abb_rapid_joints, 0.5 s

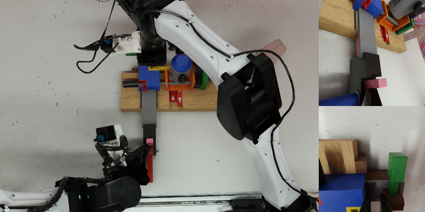R joints 37 137 123 -73 -2 -53, 381 -16 61, 3 5 -100, 100 0 3, 13. L joints -81 89 21 32 -37 -74, 153 -1 53, 70 -52 -48, -9 -74 67, 0. Camera 0 0 854, 31 -5 -95, -3 -100 4
T_ROB_R: MoveAbsJ [36.7,137.0,123.0,-73.2,-2.1,-53.4], vmax, fine, tool0;
T_ROB_R: g_MoveTo 12.6;
T_ROB_L: MoveAbsJ [-80.9,89.3,20.6,32.1,-37.5,-73.9], vmax, fine, tool0;
T_ROB_L: g_MoveTo 0.0;

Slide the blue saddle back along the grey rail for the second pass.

T_ROB_R: MoveAbsJ [38.0,133.6,117.3,-70.4,-1.5,-52.4], vmax, fine, tool0;
T_ROB_R: g_MoveTo 39.1;
